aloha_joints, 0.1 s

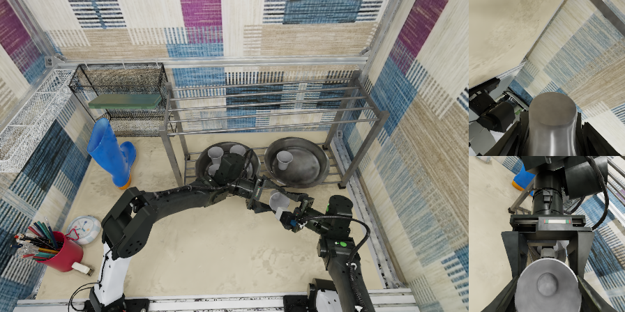R joints -9 45 20 5 -57 -64, 257 -202 198, 63 75 -20, 62 -33 72, 61. L joints -48 122 89 7 50 -111, 279 -200 180, -19 -94 -28, 62 -33 71, 65. Camera -111 -64 885, 63 0 -78, -2 -100 -1
[-0.844, 2.126, 1.550, 0.124, 0.871, -1.938, 0.70, -0.161, 0.785, 0.347, 0.092, -0.997, -1.124, 0.66]

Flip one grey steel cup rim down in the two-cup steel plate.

[-0.844, 2.126, 1.550, 0.126, 0.870, -1.938, 0.63, -0.161, 0.785, 0.347, 0.092, -0.997, -1.124, 0.58]
